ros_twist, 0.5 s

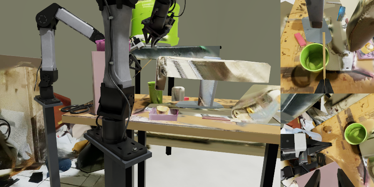R 328 -92 280, 28 63 -72, 27 -78 -57, 28. L 340 -2 166, 42 -72 -55, -83 -54 8, 2. Camera -265 -733 238, 63 75 -20, 77 -64 1

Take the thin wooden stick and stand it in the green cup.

right_twist: {linear: {x: 0.024, y: 0.024, z: -0.009}, angular: {x: -0.02, y: 0.06, z: -0.03}}
right_gripper: {position: 0.027}
left_twist: {linear: {x: -0.003, y: -0.010, z: 0.004}, angular: {x: -0.07, y: -0.04, z: -0.06}}
left_gripper: {position: 0.000}
